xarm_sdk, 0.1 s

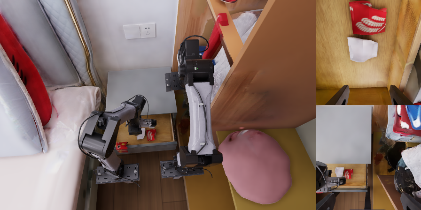R 280 -164 334, 45 1 -89, 1 -100 -1, 92. L 227 64 -6, -3 3 -100, -100 0 3, 58. Camera -111 -44 903, 47 -2 -88, -8 -100 -2
right.set_servo_cartesian([280.2, -163.8, 334.1, -179.6, -26.9, 0.4])
right.set_gripper_position(850)
left.set_servo_cartesian([226.6, 64.5, -6.0, 178.2, 1.7, -90.2])
left.set_gripper_position(532)

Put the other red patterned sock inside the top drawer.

right.set_servo_cartesian([280.1, -163.7, 334.0, -179.6, -26.9, 0.4])
left.set_servo_cartesian([231.6, 59.9, 3.6, 179.7, 0.7, -90.6])
left.set_gripper_position(542)
